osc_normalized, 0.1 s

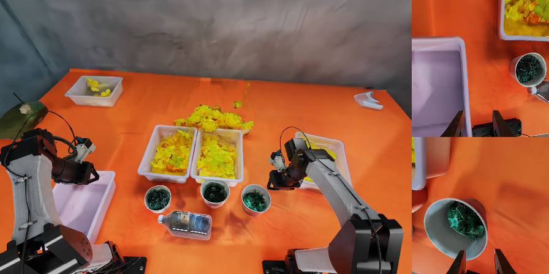R 264 -264 149, 11 23 -97, 15 -97 -21, 33. L 231 399 245, 32 -18 -93, -8 -98 16, 33. Camera -88 15 834, 66 -1 -75, 2 -100 3

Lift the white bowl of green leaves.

[-0.011, -0.006, -0.025, 0.000, 0.000, 0.000, 0.31, 0.000, 0.000, 0.000, 0.000, 0.000, 0.000, 0.30]
